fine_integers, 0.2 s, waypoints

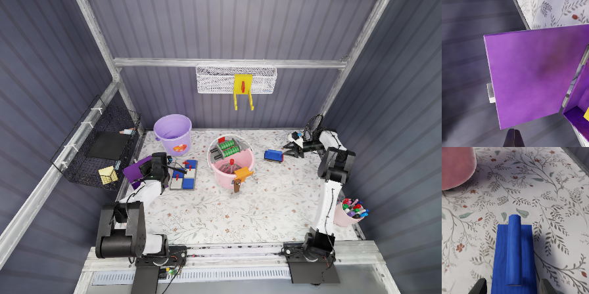R 489 -313 94, 21 84 -50, 97 -24 1, 43. L 344 422 152, 55 71 -44, -36 -27 -89, 0. Camera -141 71 878, 64 -2 -76, -2 -100 1
48939,-31253,9353,-18010,-14228,-10428,4312,34382,42233,15227,-18907,7778,-3374,0

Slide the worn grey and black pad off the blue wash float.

48985,-30974,9439,-17982,-14194,-10480,4274,34397,42234,15219,-18910,7771,-3377,0
